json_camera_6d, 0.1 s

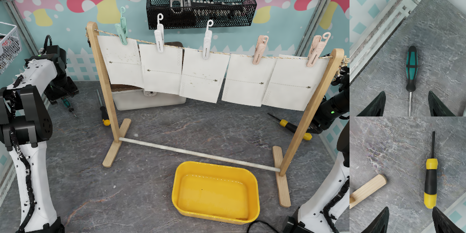R 446 29 768, -24 46 86, 70 -53 48, 61. L -448 -72 902, -31 37 88, 74 -48 47, 61. Camera 698, 0 -67 -75
{"right": {"position": [0.446, 0.029, 0.768], "rotation": [-0.670, -0.717, 0.194, 0.702, -0.526, 0.480], "gripper": 0.061}, "left": {"position": [-0.448, -0.072, 0.902], "rotation": [-0.594, -0.795, 0.125, 0.742, -0.481, 0.467], "gripper": 0.061}}

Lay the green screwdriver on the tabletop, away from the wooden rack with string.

{"right": {"position": [0.446, 0.028, 0.768], "rotation": [-0.668, -0.718, 0.193, 0.703, -0.525, 0.479], "gripper": 0.062}, "left": {"position": [-0.445, -0.093, 0.882], "rotation": [-0.578, -0.812, 0.082, 0.748, -0.488, 0.450], "gripper": 0.062}}
